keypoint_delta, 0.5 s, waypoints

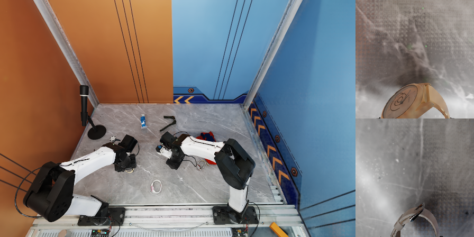R -13 806 373, -15 99 7, 47 1 88, 43. L -259 813 361, -6 98 19, 96 0 27, 49. Camera 855, 1 75 66, 100 -1 0

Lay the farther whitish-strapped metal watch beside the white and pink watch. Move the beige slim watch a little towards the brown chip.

R482530454503499523487498489 L496527504525501502478500495
